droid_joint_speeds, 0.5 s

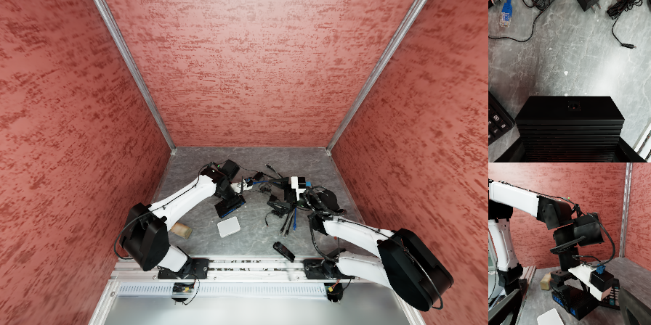R joints 25 74 22 71 -53 19, 225 -50 282, 18 97 17, 98 -17 -6, 92. L joints -33 91 71 -55 12 28, 260 95 136, 9 -30 -95, -89 -45 6, 67. Camera -54 59 800, 64 -1 -77, 0 -100 1

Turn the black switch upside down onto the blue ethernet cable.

[0.08, 0.00, 0.05, 0.04, -0.12, 0.06, 0.00, 0.09, -0.29, -0.04, 0.04, 0.40, 0.14, 0.44]
